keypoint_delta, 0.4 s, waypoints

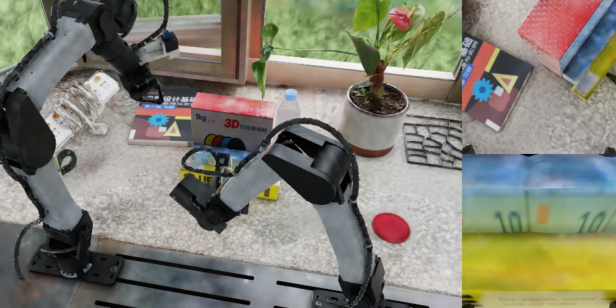R 3 801 723, 20 46 87, 98 -5 -20, 92. L -170 550 807, 42 85 33, 41 15 -90, 89. Camera 833, 1 68 73, 100 -2 0

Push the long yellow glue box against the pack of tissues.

R498495507493496501502503500 L500501500503500496497499503
